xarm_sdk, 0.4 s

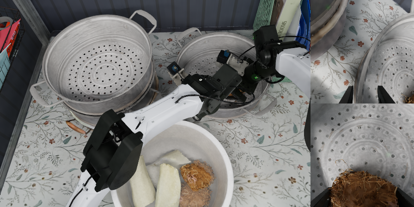R 495 -150 27, 18 46 -87, 89 -44 -5, 92. L 443 -1 67, 61 28 -74, 61 -76 22, 38. Camera 3 1 793, 48 11 -87, 6 -99 -10
right.set_servo_cartesian([494.9, -150.1, 27.0, -176.8, -29.2, 62.0])
right.set_gripper_position(838)
left.set_servo_cartesian([443.0, -1.1, 67.1, 163.8, -39.5, 49.2])
left.set_gripper_position(347)

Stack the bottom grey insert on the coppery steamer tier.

right.set_servo_cartesian([492.7, -148.7, 27.7, -176.4, -29.1, 62.2])
right.set_gripper_position(850)
left.set_gripper_position(343)
